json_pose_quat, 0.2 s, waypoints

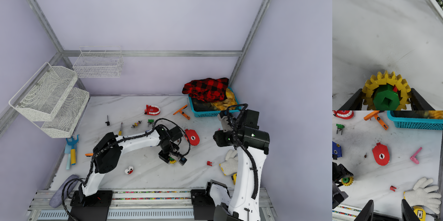R 211 -322 282, 50 14 -85, 17 -98 -6, 39. L 193 -110 60, -15 -26 -95, -77 64 -5, 64. Camera -105 -70 883, 62 -1 -79, -1 -100 1
{"right": {"position": [0.211, -0.322, 0.282], "rotation": [0.051, -0.960, -0.075, -0.266], "gripper": 0.039}, "left": {"position": [0.193, -0.110, 0.060], "rotation": [0.125, 0.417, -0.896, 0.085], "gripper": 0.064}}

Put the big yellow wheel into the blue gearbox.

{"right": {"position": [0.217, -0.286, 0.274], "rotation": [0.113, -0.946, -0.036, -0.302]}, "left": {"position": [0.212, -0.093, 0.106], "rotation": [0.140, 0.399, -0.891, 0.167], "gripper": 0.023}}
